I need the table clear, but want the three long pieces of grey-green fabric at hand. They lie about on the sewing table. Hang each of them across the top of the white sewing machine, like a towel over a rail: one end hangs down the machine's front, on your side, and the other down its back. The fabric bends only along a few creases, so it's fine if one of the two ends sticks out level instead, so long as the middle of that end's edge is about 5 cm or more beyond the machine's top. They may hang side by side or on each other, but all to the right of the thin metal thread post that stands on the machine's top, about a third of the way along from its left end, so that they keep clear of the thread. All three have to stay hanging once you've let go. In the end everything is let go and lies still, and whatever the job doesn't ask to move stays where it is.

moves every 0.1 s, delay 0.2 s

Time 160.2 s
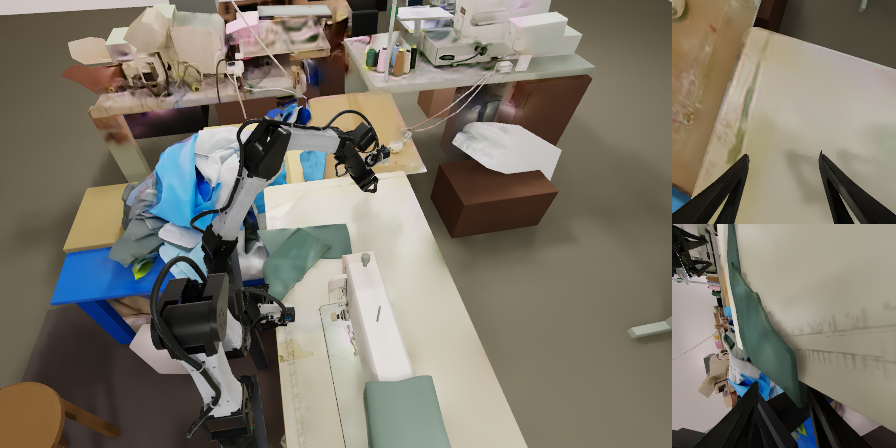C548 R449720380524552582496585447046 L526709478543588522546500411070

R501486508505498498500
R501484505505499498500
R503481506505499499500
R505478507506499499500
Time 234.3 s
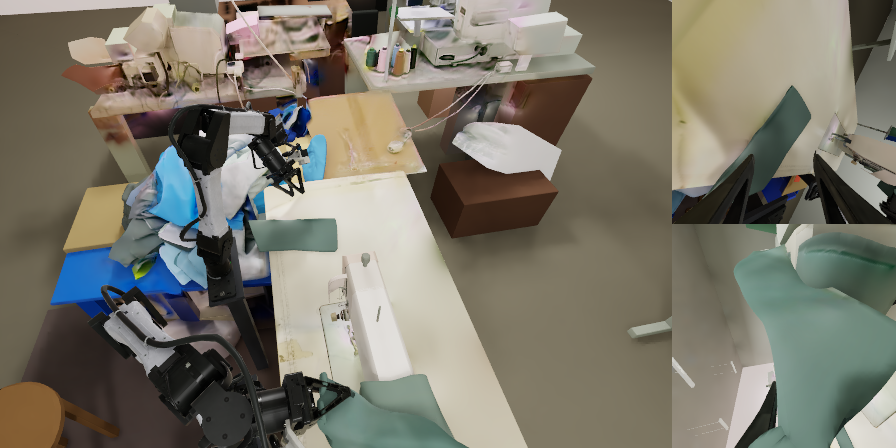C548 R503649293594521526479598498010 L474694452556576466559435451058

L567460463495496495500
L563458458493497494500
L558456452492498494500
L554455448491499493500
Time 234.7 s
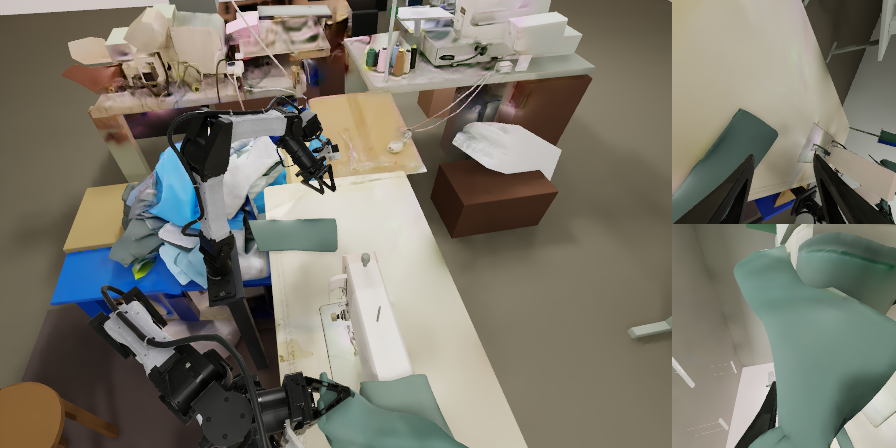C548 R503649293594521526479598498010 L497683440559573466553433449058

L548454443490500493500
L543453439489500493500
L536452436488501494500
L531452433487502494500
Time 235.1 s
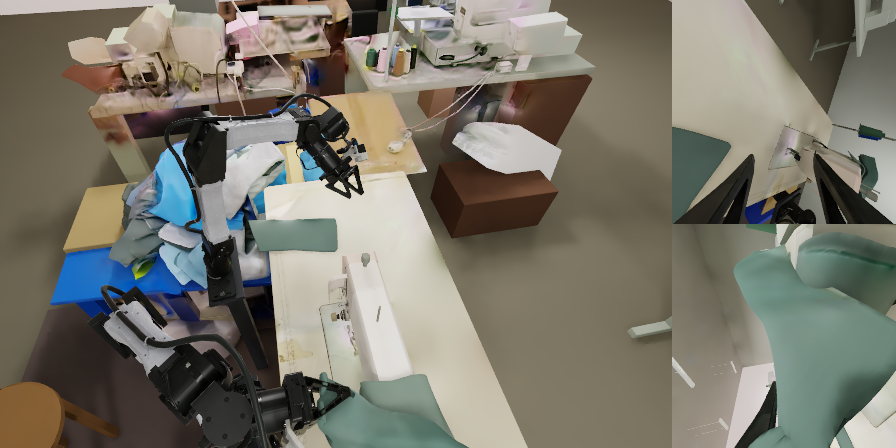C548 R503649293594521526479598498010 L515670422564566460545426450058

L524451432486503494500
L519450430485504495500
L512449428484505496500
L507448427484506496500
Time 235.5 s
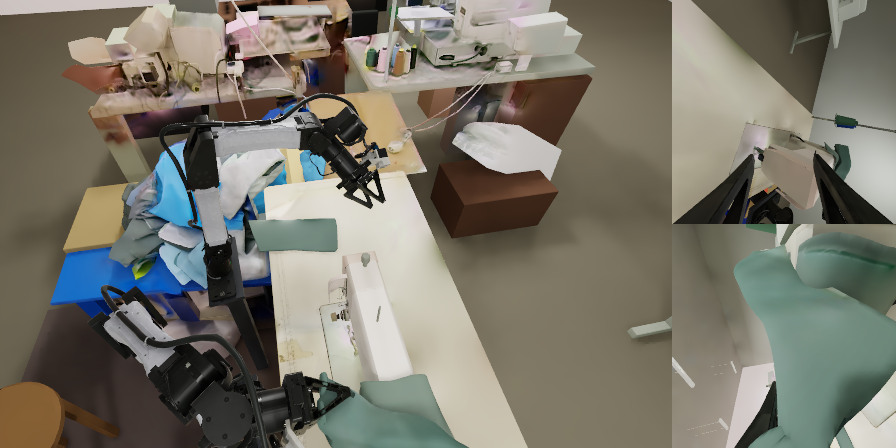C548 R503649293594521526479598498010 L524656399565556449535418455058

L500450431484507497500
L496452434484507498500
L492458445486506499500
L490463453487505500500
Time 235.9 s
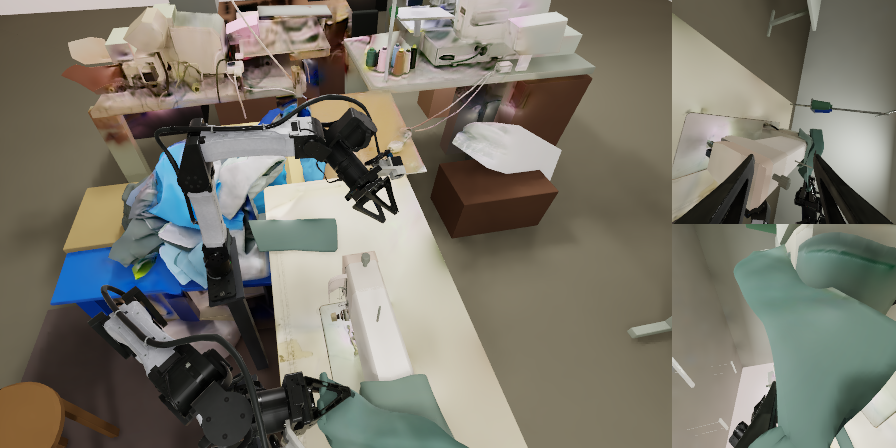C548 R503649293594521526479598498010 L526641375563544436526411463058

L491471466490504501500
L493476474492503501500
L496483485495502500500
L498488492496501500500
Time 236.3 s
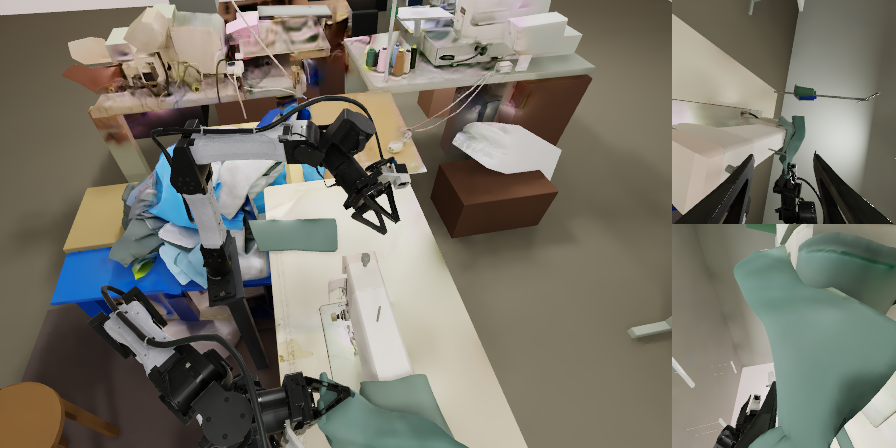C548 R503649293594521526479598498010 L524633362559538429524407471058

L499490496
L499491497
L499491497
L499491497
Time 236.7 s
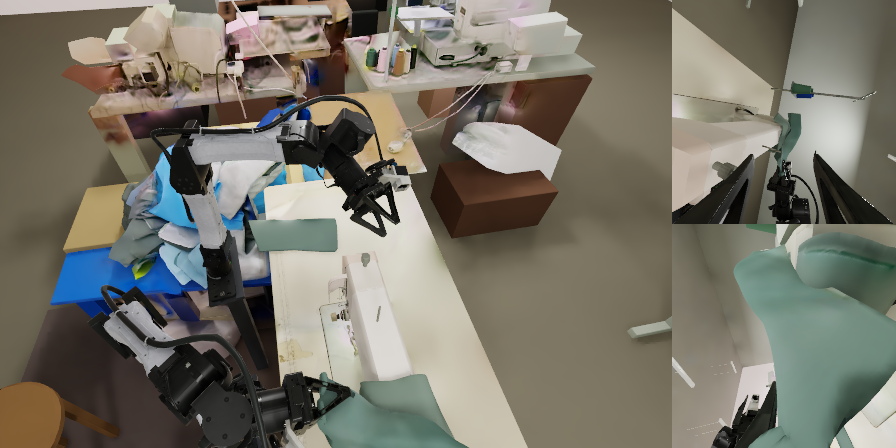C548 R503649293594521526479598498010 L524632361559537428525407473058

L499493497
L499495498
L499498498
hold
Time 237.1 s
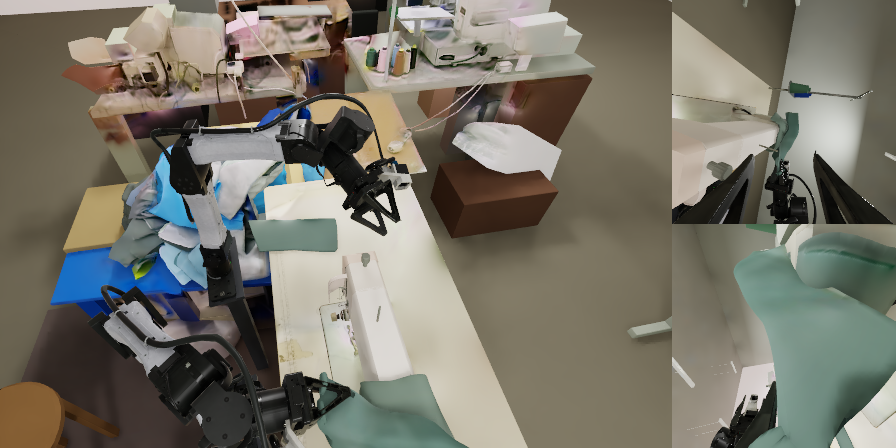C548 R503649293594521526479598498010 L524630360558535427524406474058

hold
hold
hold
R504492500
R509485499501500501491
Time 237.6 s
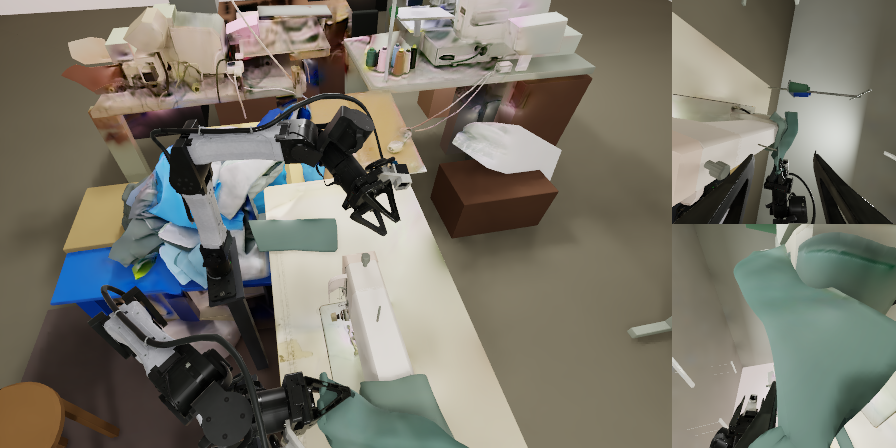C548 R503649293594521526479598498010 L523630360558535427524406474058

R515473499502499502491
R518461500502498501491
R524455502503497502491
R528453503504496504491
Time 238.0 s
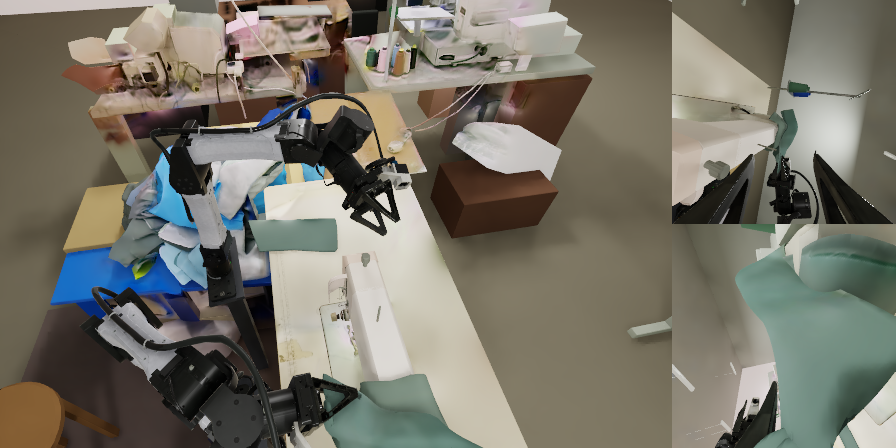C548 R507645292593525528475597500010 L523630360558535427524406474058

R532452505506493506491
R534451506506491507491
R539456510506485509491
R543461513506479510491
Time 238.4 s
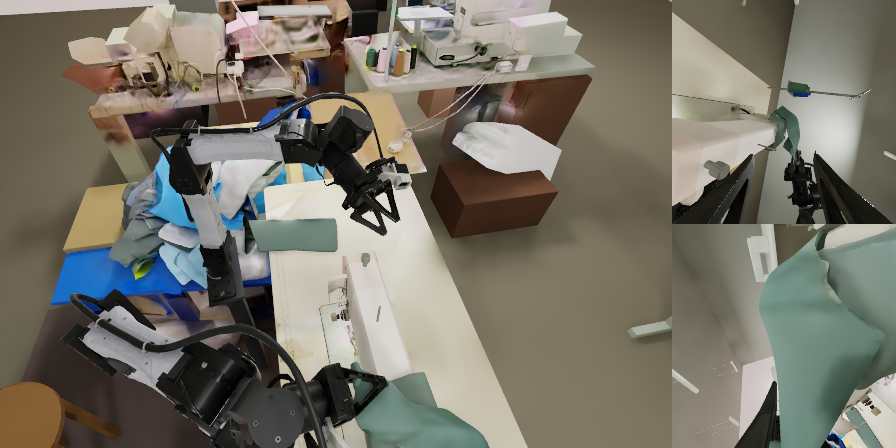C548 R517634292588531535466594504010 L523630360558535427524406474058

R543470519505472507491
R540473525503466501491
R535480530502463494491
R533485532501461487491
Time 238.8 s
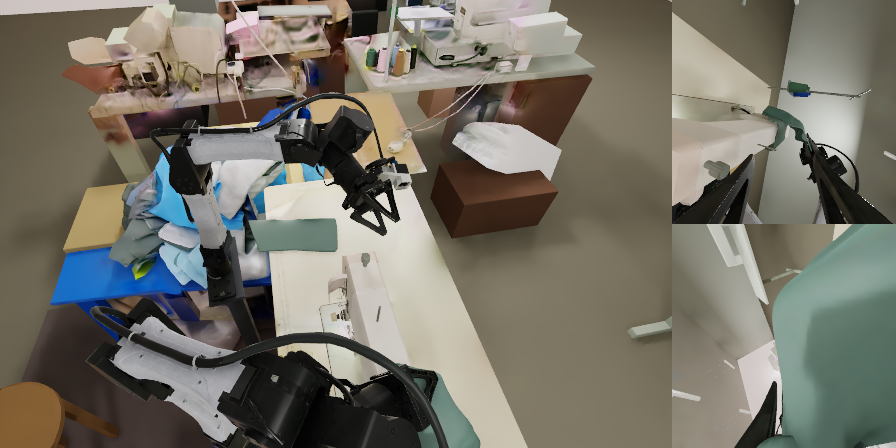C548 R533629293572545553444583506010 L523630360558535427524406474058

R522487529501468484491
R515486524501474483491
R504482517500483485491
R500481513500489486491
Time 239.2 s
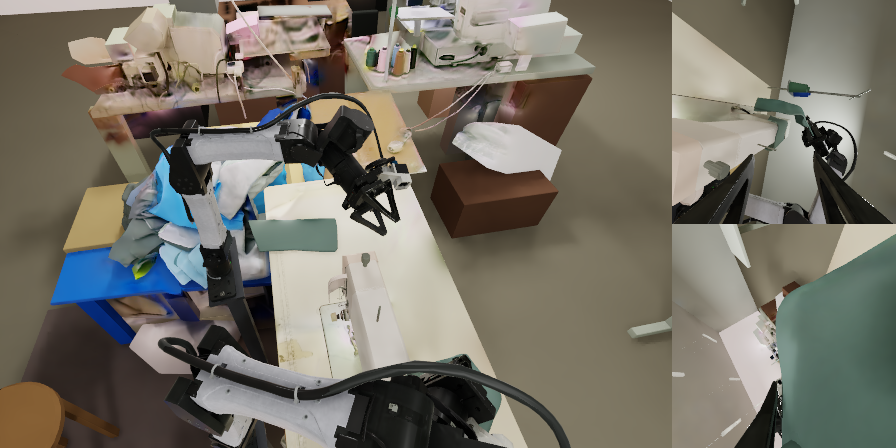C548 R544631299550544575442581491010 L523630360558535427524406474058

R498483511501493489491
R498485510502495492491
R498486510502495493491
R498486510502495493491
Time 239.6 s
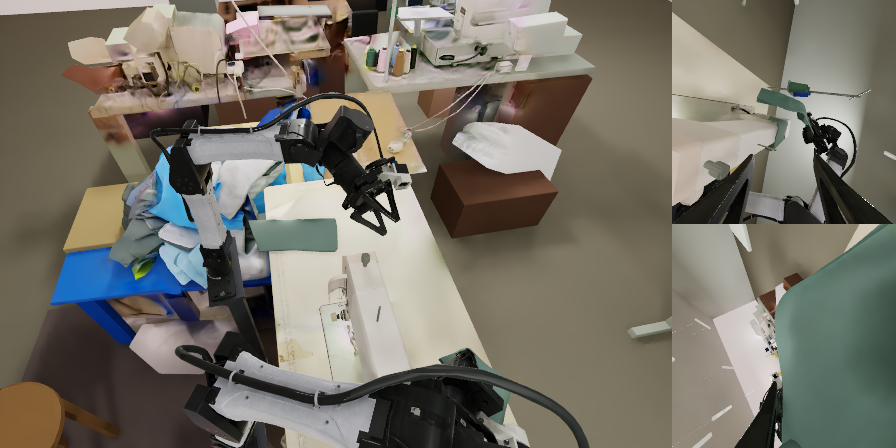C548 R545630300546542578448584486010 L523630360558535427524406474058

R498487508501496494491
R498491505501498496491
R499496502
hold
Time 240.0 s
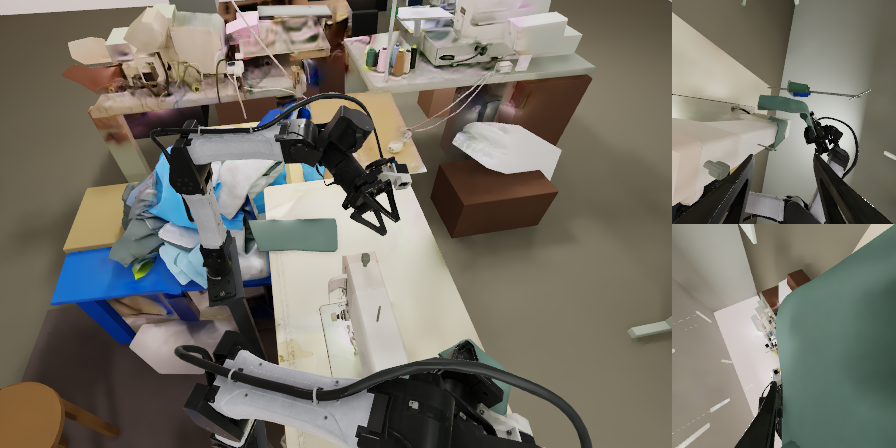C548 R544626303545538581454587485010 L523630360558535427524406474058

hold
hold
hold
hold
